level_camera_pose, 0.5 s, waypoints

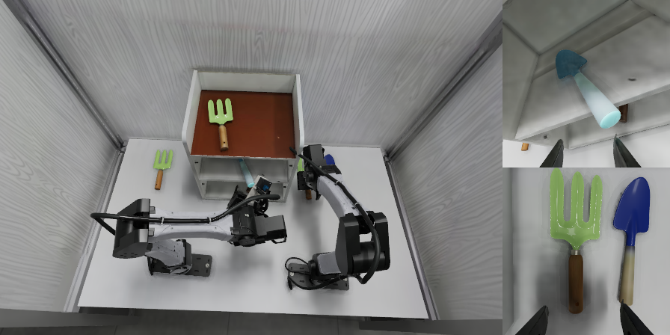R 244 890 452, 18 90 39, 98 -19 -1, 63. L -5 771 358, -6 42 91, 87 47 -16, 42. Camera 976, 2 87 50, 100 -2 0
R561722363518590539598481499063 L499693339494542591587547484042

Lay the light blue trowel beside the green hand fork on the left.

R561722363518590539598481499064 L508695342476531592597501525044
